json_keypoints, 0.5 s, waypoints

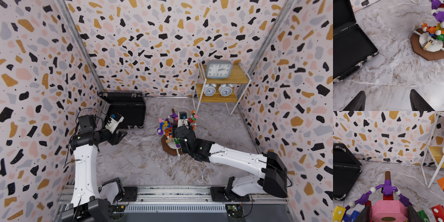R 305 -18 268, 96 14 -25, 14 -99 0, 43. L 257 287 240, 62 -46 -64, -61 -80 -1, 58. Camera -129 62 879, 64 -2 -77, 0 -100 2
{"right": {"points": [190.0, -34.5, 297.9, 300.5, 13.3, 268.1, 309.6, -49.0, 268.4]}, "left": {"points": [182.8, 342.3, 316.7, 233.0, 256.4, 239.2, 280.1, 318.3, 240.2]}}

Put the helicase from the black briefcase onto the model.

{"right": {"points": [189.8, -35.0, 298.0, 299.2, 20.3, 267.9, 310.5, -57.0, 268.4]}, "left": {"points": [182.7, 342.3, 316.6, 233.0, 256.4, 239.1, 280.1, 318.2, 240.2]}}
